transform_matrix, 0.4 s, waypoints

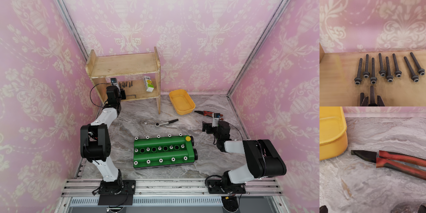R 380 -289 89, 90 3 -44, 2 -100 -2, 95. L 548 349 254, 95 14 -27, 14 -99 0, 10. Camera -122 66 885, 63 0 -77, 0 -100 0
right matrix: 0.441 0.024 0.897 0.380 -0.007 -1.000 0.030 -0.289 0.898 -0.020 -0.440 0.089; gripper: 0.095
left matrix: 0.270 0.142 0.952 0.548 0.038 -0.990 0.137 0.349 0.962 -0.001 -0.273 0.254; gripper: 0.010

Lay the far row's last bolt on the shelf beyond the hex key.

right matrix: 0.440 0.024 0.898 0.380 -0.008 -1.000 0.030 -0.289 0.898 -0.020 -0.440 0.089
left matrix: 0.263 0.142 0.954 0.548 0.038 -0.990 0.137 0.349 0.964 0.000 -0.266 0.256; gripper: 0.000
